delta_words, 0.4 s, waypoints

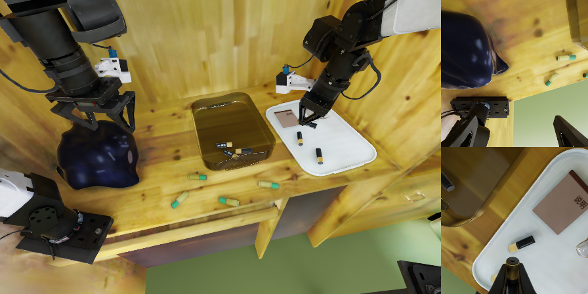R 201 348 388, -22 97 8, 61 7 79, 13. L -241 238 280, 0 100 -1, 98 0 -17, 85. Camera 439, -6 75 66, 100 7 0

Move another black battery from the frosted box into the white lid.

R right 47 down 23 away 9 tipaway 4 ccw 1 tipleft 1 close 13 L away 1 tipaway 0 close 1
